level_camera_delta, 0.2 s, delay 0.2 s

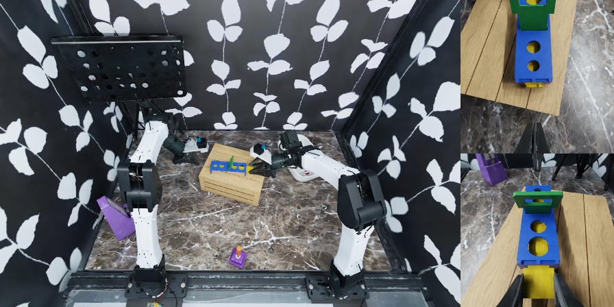R 94 723 509, -86 51 6, 8 1 100, 33. L -129 707 528, 60 79 -6, -8 -2 -100, 0. Camera 871, 1 78 63, 100 -1 0

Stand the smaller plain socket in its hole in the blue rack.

R502497499500500500517 L541481450510521513500
